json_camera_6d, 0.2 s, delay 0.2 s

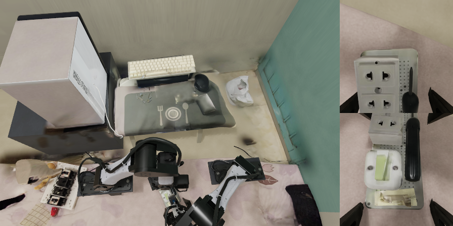R 26 445 973, -28 -22 94, 89 -43 17, 91. L -35 322 1015, -7 18 98, 92 -37 13, 91. Camera 869, -2 -51 -86
{"right": {"position": [0.026, 0.445, 0.973], "rotation": [-0.362, -0.878, -0.312, 0.889, -0.426, 0.168], "gripper": 0.091}, "left": {"position": [-0.035, 0.322, 1.015], "rotation": [-0.390, -0.910, 0.139, 0.918, -0.373, 0.133], "gripper": 0.091}}

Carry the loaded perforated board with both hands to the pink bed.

{"right": {"position": [0.028, 0.428, 0.925], "rotation": [-0.390, -0.859, -0.331, 0.861, -0.468, 0.201], "gripper": 0.092}, "left": {"position": [-0.048, 0.311, 0.981], "rotation": [-0.436, -0.879, 0.194, 0.897, -0.405, 0.178], "gripper": 0.092}}
